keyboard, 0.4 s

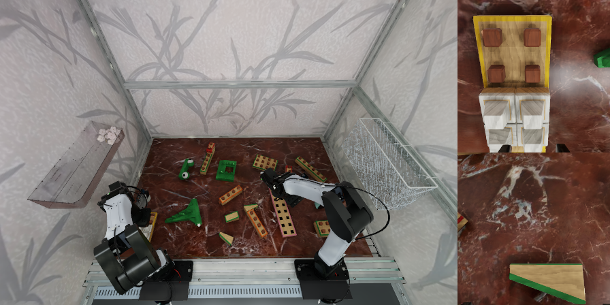R 304 820 433, 57 73 36, 50 3 -86, 84. L -367 800 276, 0 100 1, 100 0 0, 29. Camera 886, -1 77 64, 100 1 0

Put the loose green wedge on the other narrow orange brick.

R> x1
